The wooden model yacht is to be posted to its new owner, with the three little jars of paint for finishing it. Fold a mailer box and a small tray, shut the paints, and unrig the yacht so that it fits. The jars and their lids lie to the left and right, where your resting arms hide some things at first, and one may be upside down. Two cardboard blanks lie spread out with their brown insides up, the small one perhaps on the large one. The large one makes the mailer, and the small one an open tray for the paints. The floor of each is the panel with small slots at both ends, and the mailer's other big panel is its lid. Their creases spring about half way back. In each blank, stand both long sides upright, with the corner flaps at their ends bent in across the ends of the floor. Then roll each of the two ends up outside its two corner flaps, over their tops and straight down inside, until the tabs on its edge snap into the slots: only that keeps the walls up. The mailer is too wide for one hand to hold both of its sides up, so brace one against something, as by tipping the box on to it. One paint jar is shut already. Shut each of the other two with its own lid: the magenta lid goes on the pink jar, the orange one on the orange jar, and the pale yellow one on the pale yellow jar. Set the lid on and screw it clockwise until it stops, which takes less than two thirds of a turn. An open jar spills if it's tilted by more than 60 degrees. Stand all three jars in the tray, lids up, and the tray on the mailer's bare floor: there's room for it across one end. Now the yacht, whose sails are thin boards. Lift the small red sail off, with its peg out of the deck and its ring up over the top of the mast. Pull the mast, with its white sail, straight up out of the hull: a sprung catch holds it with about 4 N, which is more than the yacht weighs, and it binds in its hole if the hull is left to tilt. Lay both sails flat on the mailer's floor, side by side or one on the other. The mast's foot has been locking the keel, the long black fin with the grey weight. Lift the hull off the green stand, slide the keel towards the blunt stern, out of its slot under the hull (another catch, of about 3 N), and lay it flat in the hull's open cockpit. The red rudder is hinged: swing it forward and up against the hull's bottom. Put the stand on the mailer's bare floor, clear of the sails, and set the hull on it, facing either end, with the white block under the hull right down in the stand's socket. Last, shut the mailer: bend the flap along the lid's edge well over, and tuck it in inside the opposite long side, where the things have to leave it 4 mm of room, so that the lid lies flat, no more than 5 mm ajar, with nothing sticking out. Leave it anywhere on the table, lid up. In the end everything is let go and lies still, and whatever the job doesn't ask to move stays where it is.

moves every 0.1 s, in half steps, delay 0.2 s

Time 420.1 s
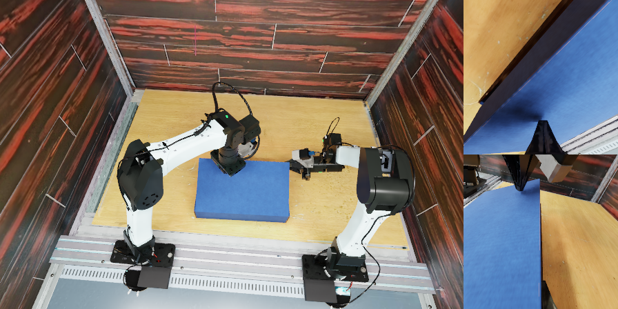C557 R544696366404526510505482598002 L497689356497600506564506424000

R505524486458504503499 L506518506
R505522484462504503499 L506516504496498496500
R507518483464504503499 L506514504
R507522485462504503499 L504516504
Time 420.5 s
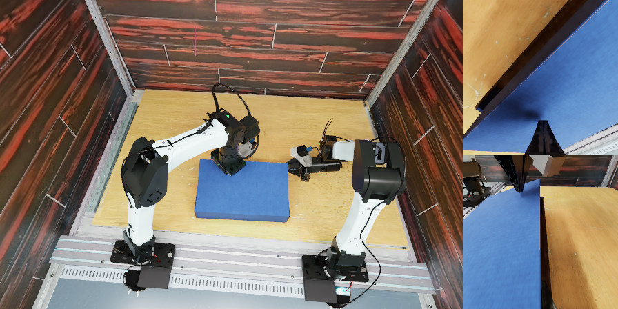C557 R544700366404526505505499600002 L497692358497600503566504425000

R507522485462504503499 L504518504496498498500
R505512484468502502499 L504516502
R505506484472502502499 L502518502
R505504484474502502499 L502520504496498500500
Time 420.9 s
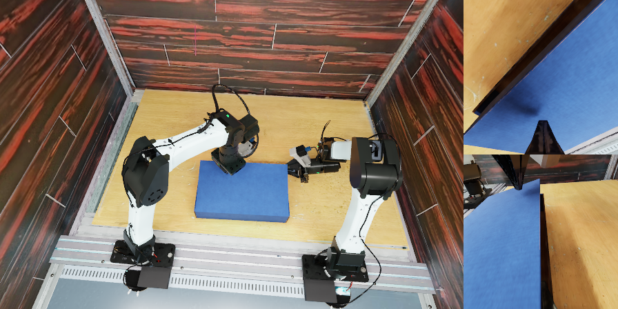C557 R544703366403526503505507600002 L497693358498600502567502425000

R507504481476504502499 L502520504494498500500
R507504481478504502499 L502518502
R507504481478504502499 L504510500
R502504480478502502499 L504508500
